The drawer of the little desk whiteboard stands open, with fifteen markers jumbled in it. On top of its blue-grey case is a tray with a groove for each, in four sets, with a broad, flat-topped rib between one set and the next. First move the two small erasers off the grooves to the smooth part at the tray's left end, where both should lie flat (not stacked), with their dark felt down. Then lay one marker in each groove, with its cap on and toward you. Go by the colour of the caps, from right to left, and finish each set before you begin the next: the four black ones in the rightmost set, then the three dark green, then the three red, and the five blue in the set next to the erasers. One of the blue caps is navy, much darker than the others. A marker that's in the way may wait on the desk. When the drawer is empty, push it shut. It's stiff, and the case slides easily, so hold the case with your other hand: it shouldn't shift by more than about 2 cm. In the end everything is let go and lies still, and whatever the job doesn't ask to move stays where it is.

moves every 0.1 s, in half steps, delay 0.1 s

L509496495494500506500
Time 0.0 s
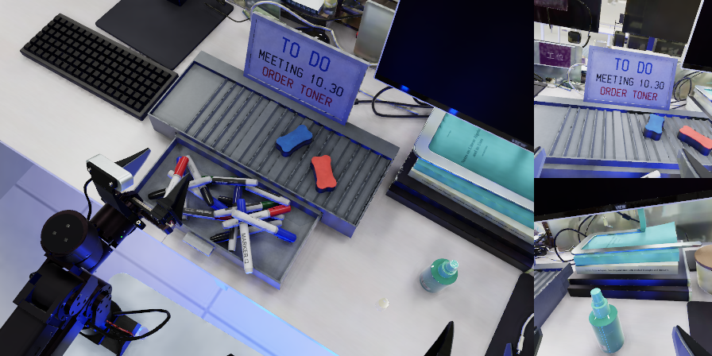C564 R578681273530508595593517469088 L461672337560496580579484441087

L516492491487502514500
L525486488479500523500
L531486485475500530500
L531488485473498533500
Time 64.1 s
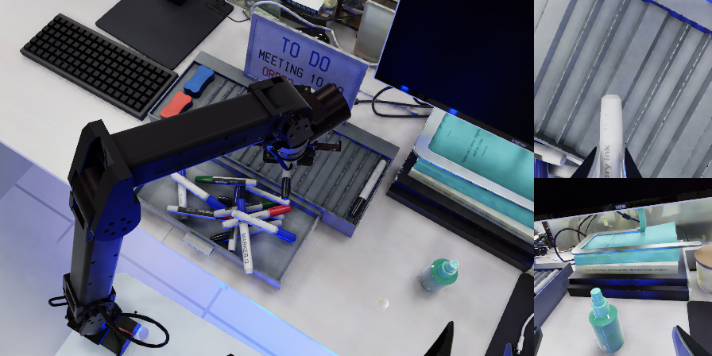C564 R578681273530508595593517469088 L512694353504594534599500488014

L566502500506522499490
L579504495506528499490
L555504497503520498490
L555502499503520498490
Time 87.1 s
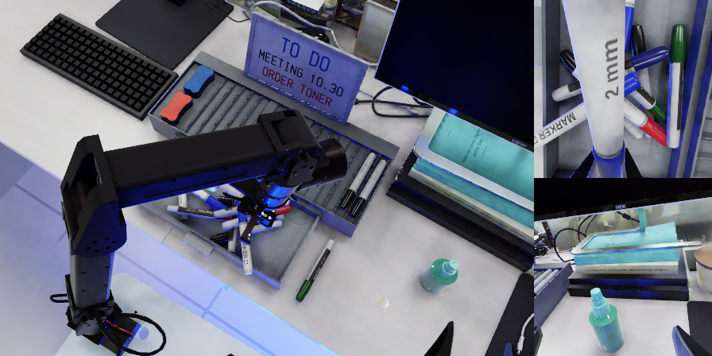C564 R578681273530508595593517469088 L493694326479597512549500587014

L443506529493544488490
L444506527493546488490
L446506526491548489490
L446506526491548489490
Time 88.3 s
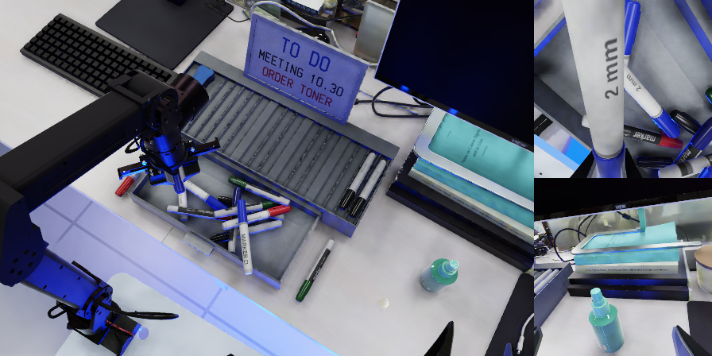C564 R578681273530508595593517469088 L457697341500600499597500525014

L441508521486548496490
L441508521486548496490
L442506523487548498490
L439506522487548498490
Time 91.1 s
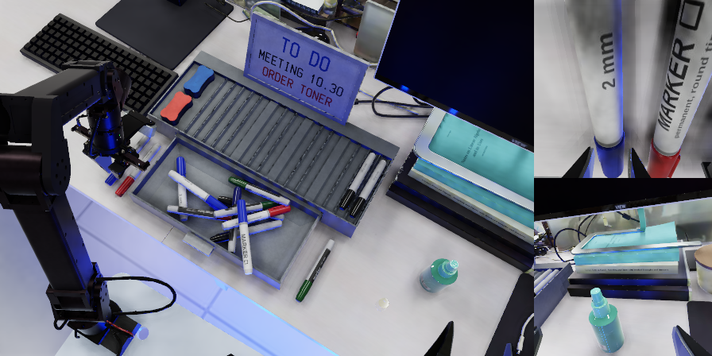C564 R578681273530508595593517469088 L422720354486597478585500447020

hold
hold
hold
hold
hold
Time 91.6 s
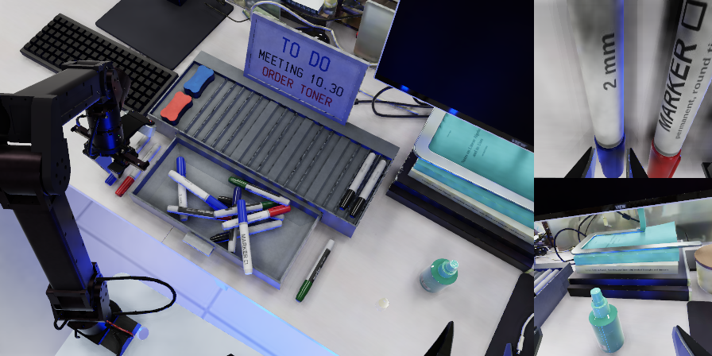C564 R578681273530508595593517469088 L422720355487597479585500448020

hold
hold
L504474503
L506446506
L521436497502516499509
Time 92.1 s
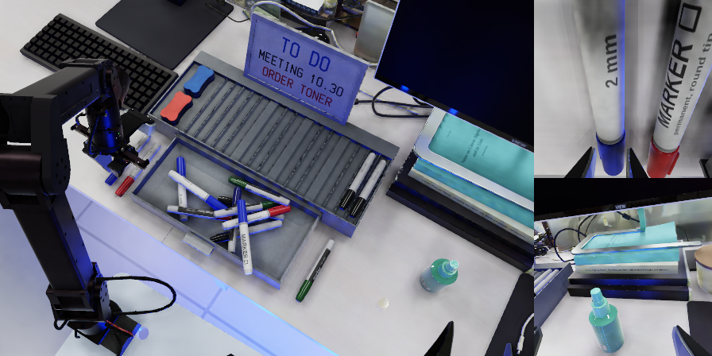C564 R578681273530508595593517469088 L422716356488597479585500448020

L533442486505530497509
L538462479505540497506
L536476478505542497500
L537484480504544495500
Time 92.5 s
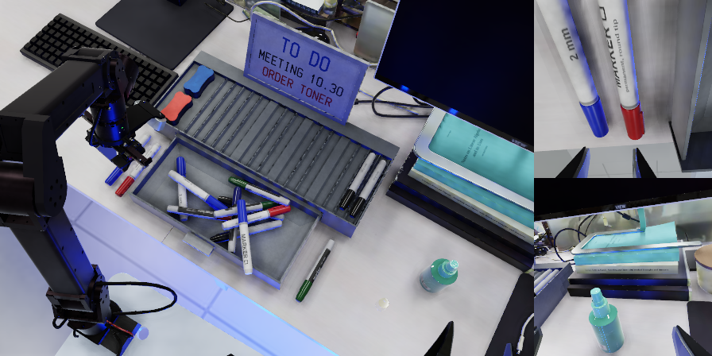C564 R578681273530508595593517469088 L429708353487598485573499432029

L537484484508544493500
L537484484508544493500
L539482483507544492500
L541484484505544493500
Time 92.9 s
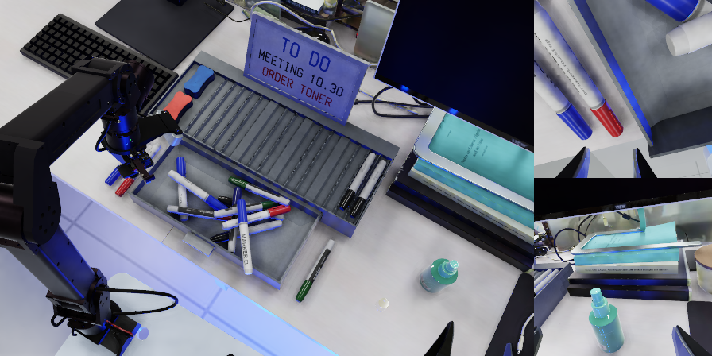C564 R578681273530508595593517469088 L436705349488599492552499414029

L541484484504544491500
L540486482504544491500
L540484482504544491500
L542484481504546491500
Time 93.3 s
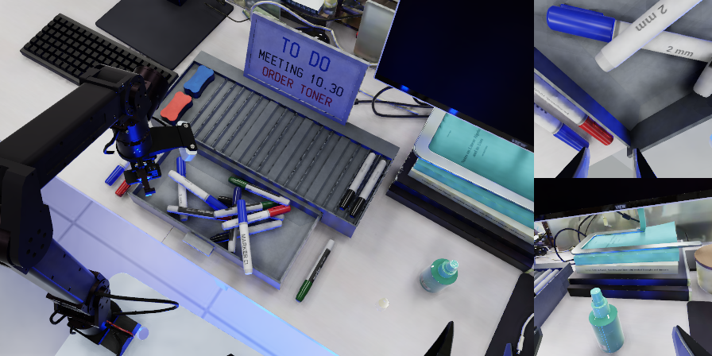C564 R578681273530508595593517469088 L443702346491600497527500404029

L542484481501546490500
L542484481501544490500
L541484479499544489500
L541484479499544489500
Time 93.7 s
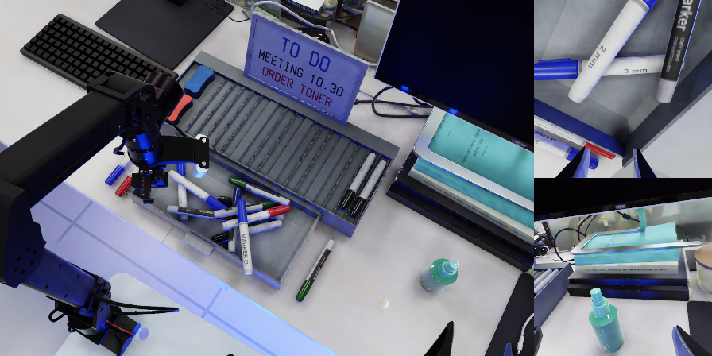C564 R578681273530508595593517469088 L450700343496600500503500400029

L541486479499544489500
L544486480499544489500
L543488478499544489500
L543488478499544489500
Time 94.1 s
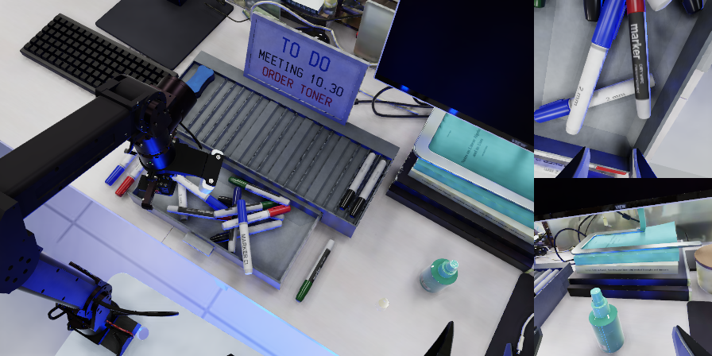C564 R578681273530508595593517469088 L458698339503600498472499404029

L541490479497544490500
L541490479497544490500
L543492478494546490500
L543492478492546490500
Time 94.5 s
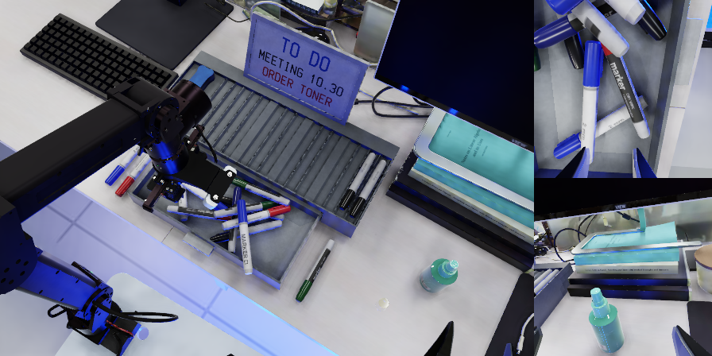C564 R578681273530508595593517469088 L466697336508600495447500415029

L542492477492544490500
L541492475493544492500
L543492474493544492500
L544492476492546493500
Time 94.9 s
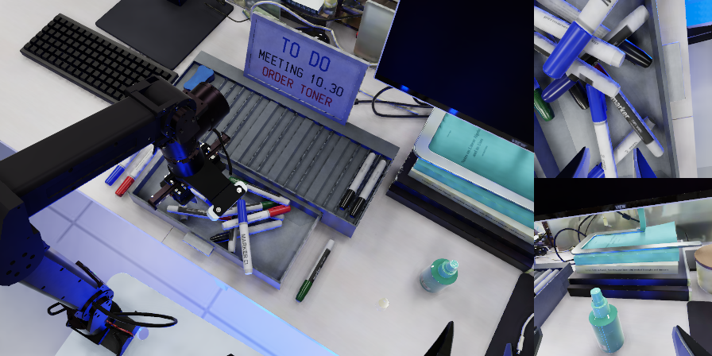C564 R578681273530508595593517469088 L472696333510599490429500430029

L541492475490544494500
L541492475490544494500
L540492473490544494500
L537492475490542494500
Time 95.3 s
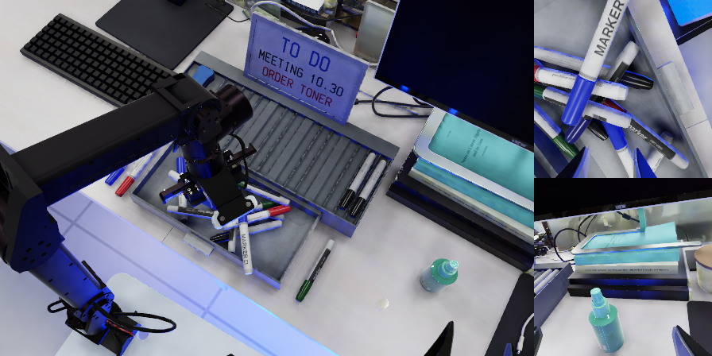C564 R578681273530508595593517469088 L480695329509598482412499452029

L530494476491538496500
L523494480492530498500
L520494482492524498500
L517494486494520497500
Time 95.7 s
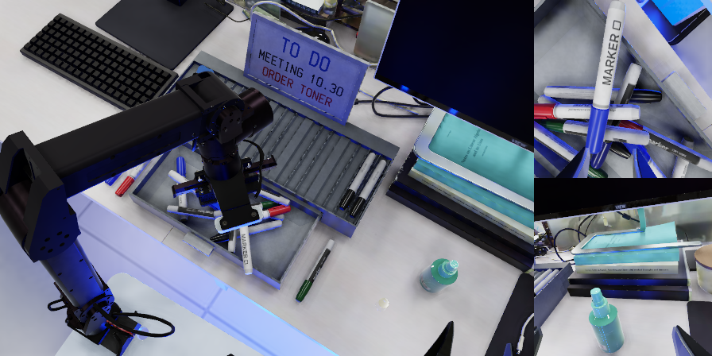C564 R578681273530508595593517469088 L486694326506597476404499473029

L516496487495518498500
L514496488495514498500
L513496486495514498500
L513494486495516498500
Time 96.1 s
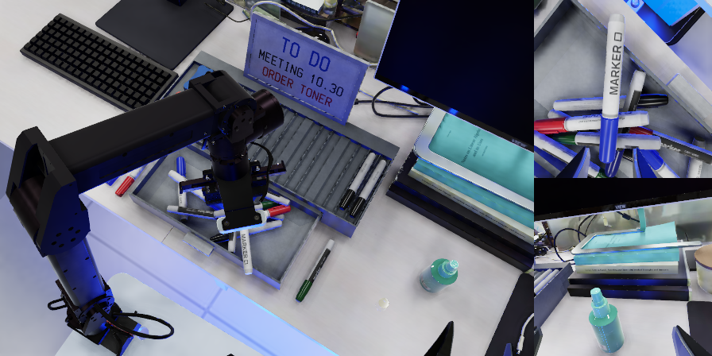C564 R578681273530508595593517469088 L489693325504596473402499482029

L509496488495512498500
L506496490496508500500
L502496492
L501498493
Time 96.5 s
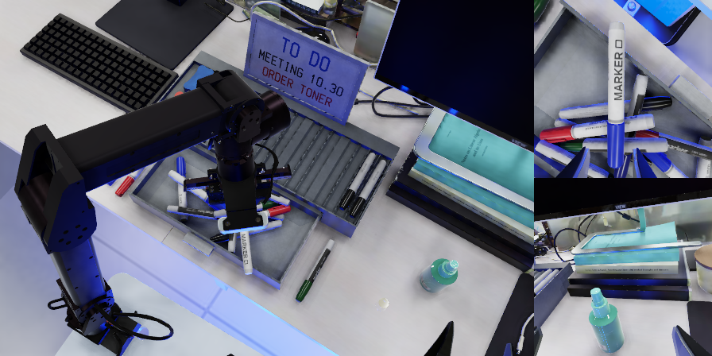C564 R578681273530508595593517469088 L490693324503596472401499488029

L500498496
L500498496
L500498496
hold
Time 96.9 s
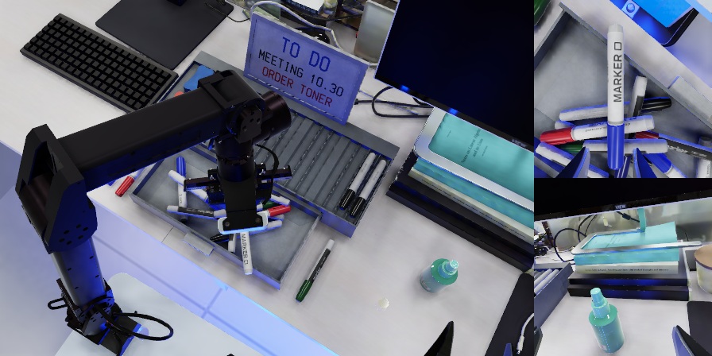C564 R578681273530508595593517469088 L490693324503596471401499488029

hold
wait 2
L502520487
L504538475
L506552474
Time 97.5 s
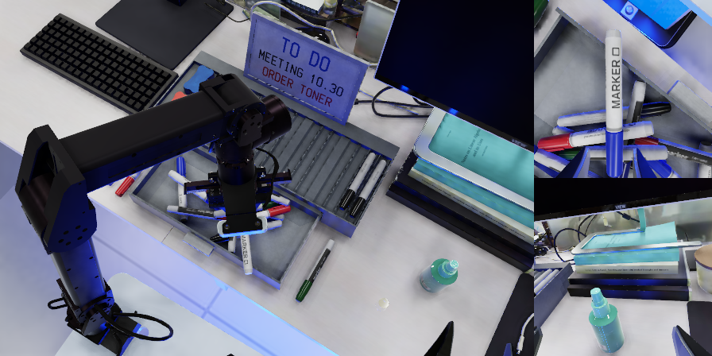C564 R578681273530508595593517469088 L490697321501595470401498490029

L509552479
L509544488
L508534493
L505526497
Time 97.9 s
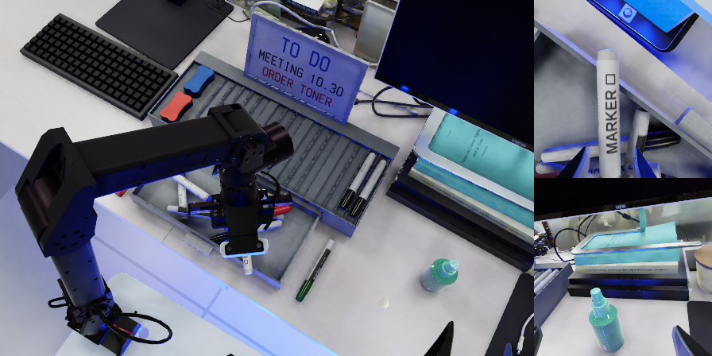C564 R578681273530508595593517469088 L490705317502595470401499490029

L504522495
L503514498501498497478
L503506501502498499478
L501502502500498500488
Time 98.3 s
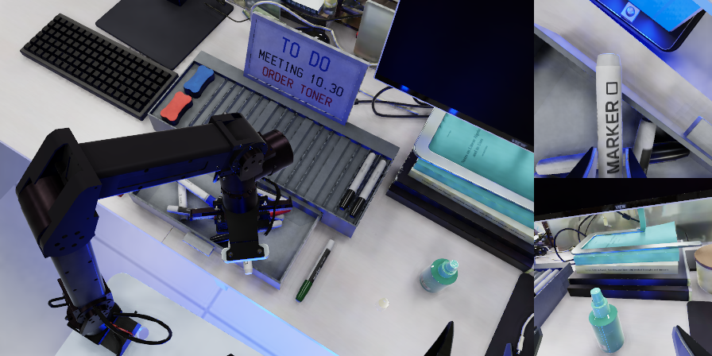C564 R578681273530508595593517469088 L491708316503596471401500490015

L501502502500498500493
L501502502500498500493
L501502502500498500493
L501484502
L500466500
L501434497500492500490
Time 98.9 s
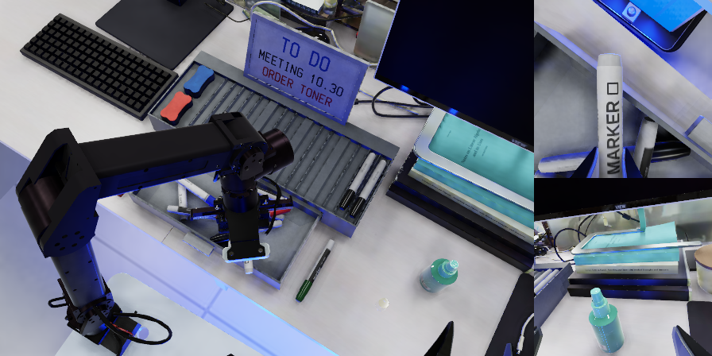C564 R578681273530508595593517469088 L491705317503596471401500489015

L503410494500486500490
L509416491498478501490
L509434488497472502490
L504466491497480502490
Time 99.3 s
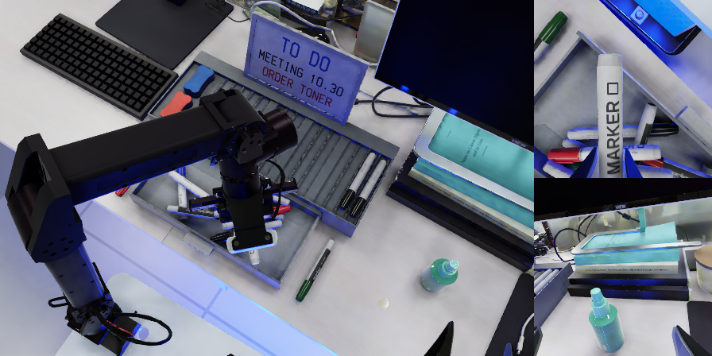C564 R578681273530508595593517469088 L493691316507596472403500477015

L499484494498490501490
L498496497
L499496498
L499496498
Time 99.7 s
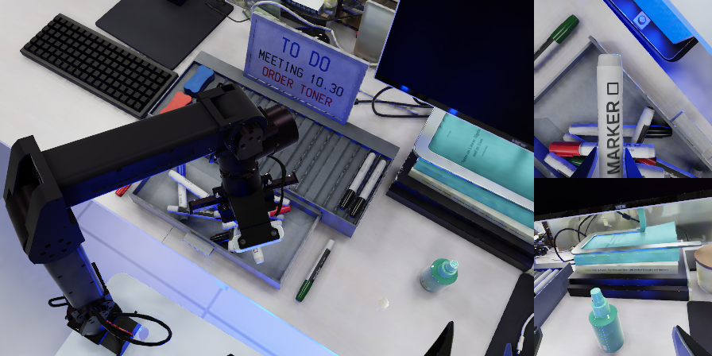C564 R578681273530508595593517469088 L493690316508595471404500473015

L499496498
hold
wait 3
L506502499500490500490
L511504496500480500490
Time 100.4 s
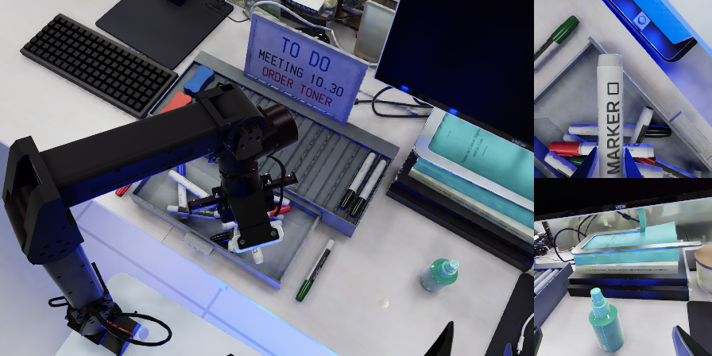C564 R578681273530508595593517469088 L493689316508596471404499472015

L521508493499468498490
L526510493499458498490
L528510493499454498490
L529508495499452498490
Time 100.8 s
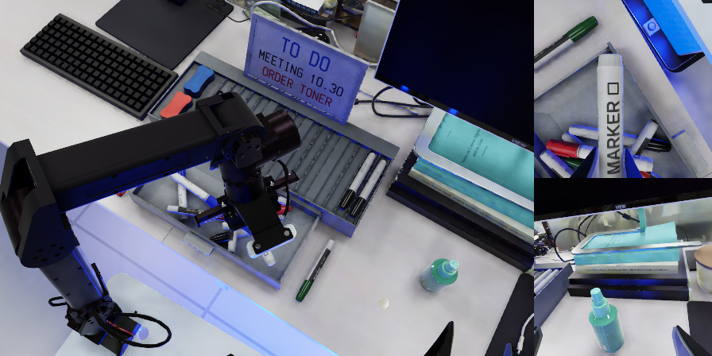C564 R578681273530508595593517469088 L496690314513595473411499454015

L529508495499452498490
L529510495499452498490
L530510497499452498490
L531510499499452498490
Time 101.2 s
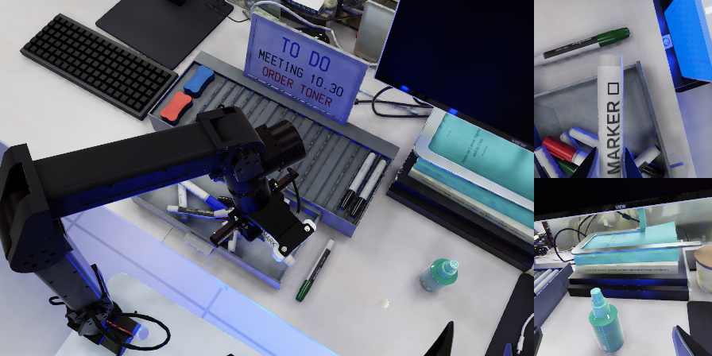C564 R578681273530508595593517469088 L502692312521595477430498428015

L530510500501452497490
L528510501502450499490
L528510501503450498490
L530510501503450498490
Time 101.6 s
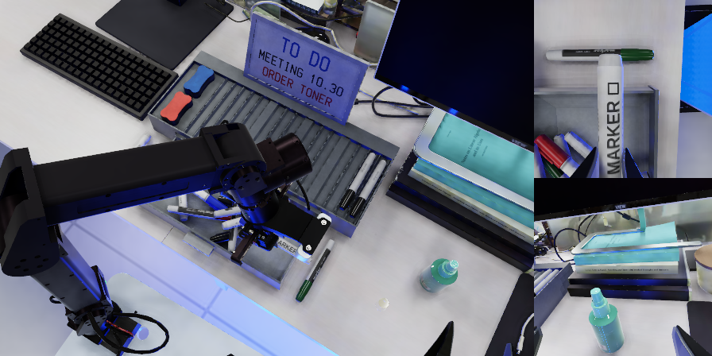C564 R578681273530508595593517469088 L506694310527595484453498412015

L530508501503452498490
L530508504503450496490
L529510502501450497490
L529510502503450496490
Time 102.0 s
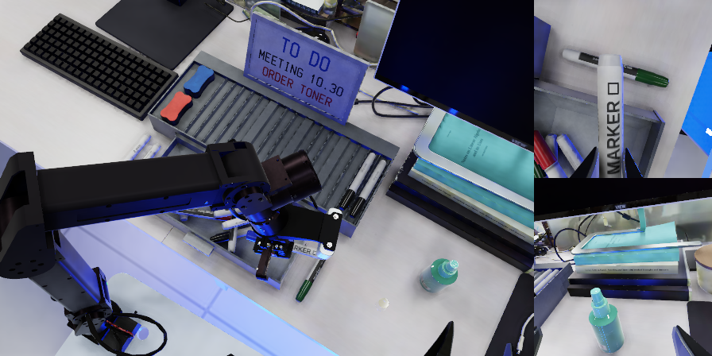C564 R578681273530508595593517469088 L510695309530595491477498403015

L530510501503450498490
L530512504503450498490
L530512504503450498490
L532508505503450496490
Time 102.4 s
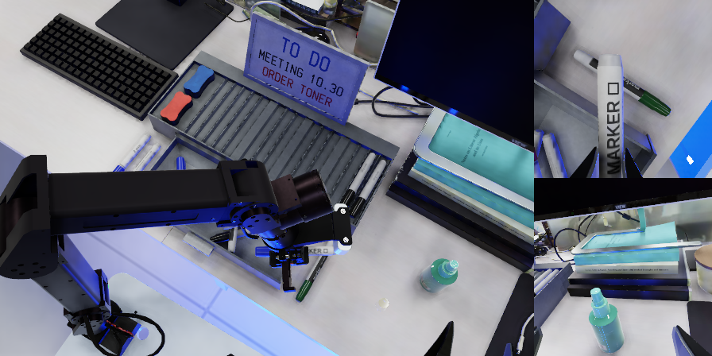C564 R578681273530508595593517469088 L514697307531595500505498400015

L531508503503450496490
L532508505504450495490
L531508503505450497490
L531506503505450497490
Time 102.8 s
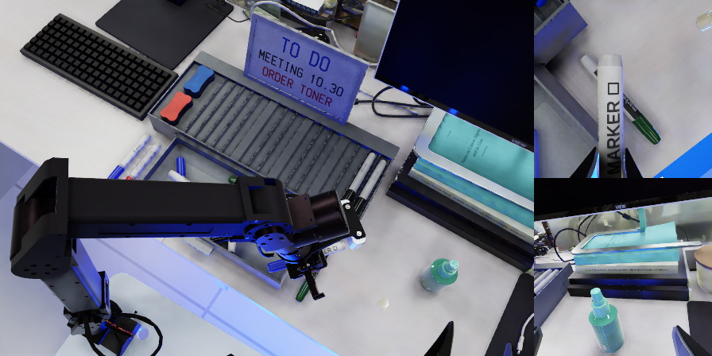C564 R578681273530508595593517469088 L520699305530595510537498407015

L530506504503450498490
L525508504503450498490
L523510505503450498490
L525510504506450499490
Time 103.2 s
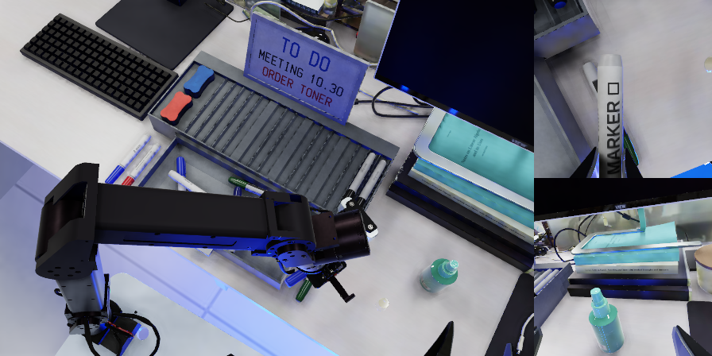C564 R578681273530508595593517469088 L524700304527595517559498419015

L525510504506450499490
L524512503506450499490
L517538506506460499490
L511556508506472499490
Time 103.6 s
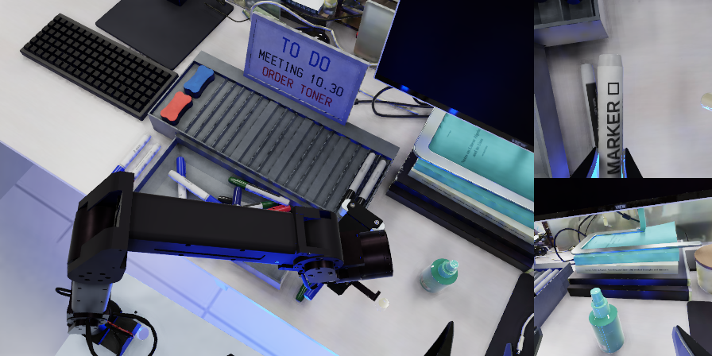C564 R578681273530508595593517469088 L529703302520595525581499441015

L508560510506482499490
L510534510505490497490
L509526511507494496490
L506528510507496496490
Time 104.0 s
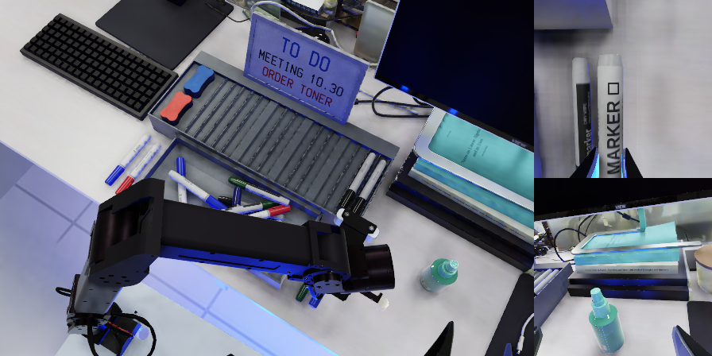C564 R578681273530508595593517469088 L530711302518595526585499447015

L504534511506498499490
L504528511506498499490
L504522511506498499490
L502512512506498499490
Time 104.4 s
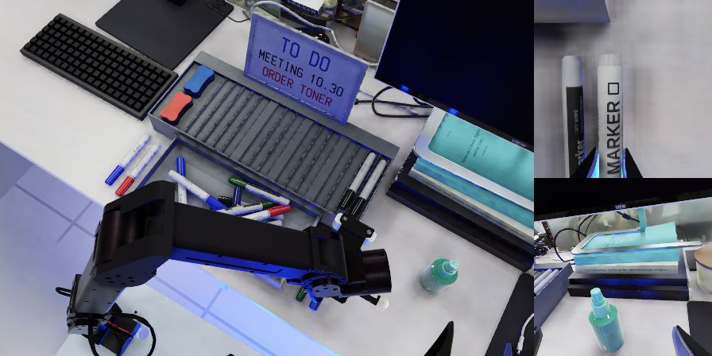C564 R578681273530508595593517469088 L530717302518595527585499447015

L502512512506500499490
L502514512506500499490
L504518511506498499490
L503520510506498499490
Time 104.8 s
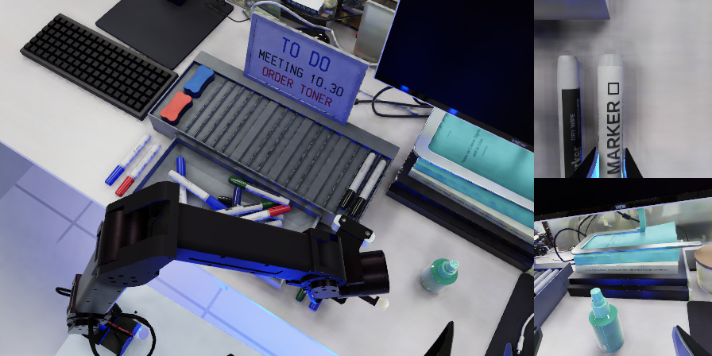C564 R578681273530508595593517469088 L530719302518595527585498448015

L501514511506498499490
L501506511507500501514
L502502512506500499506
L502502512507500501500
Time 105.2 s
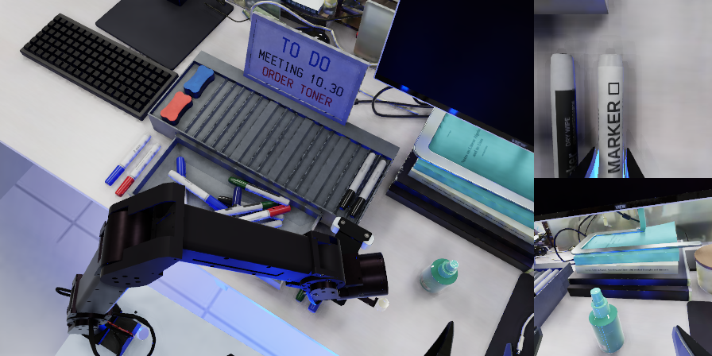C564 R578681273530508595593517469088 L530720302518595527585498448023

L502502512506498499500
L501502511506498499500
L502502508
L500502504
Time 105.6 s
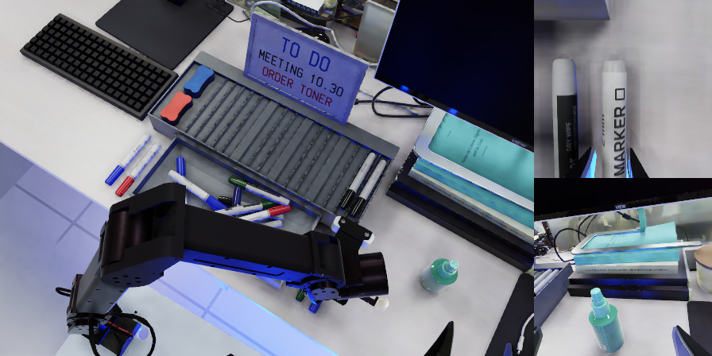C564 R578681273530508595593517469088 L530720303519594529585499448021

hold
hold
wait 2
L496472497
L492446493501496502500
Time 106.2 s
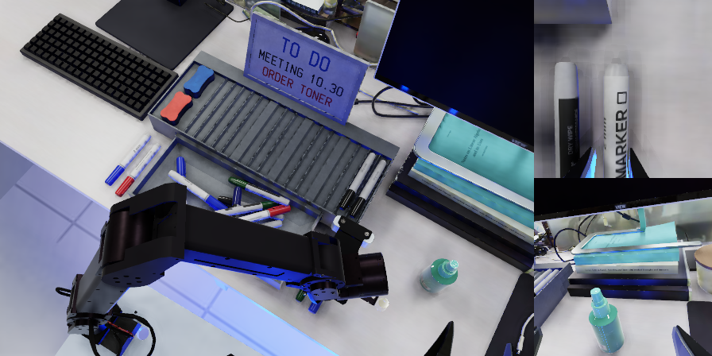C564 R578681273530508595593517469088 L530720303518594529585500448021

L482442501500480500508
L475456509497466499508
L469474517497456502506
L469476519498454501500
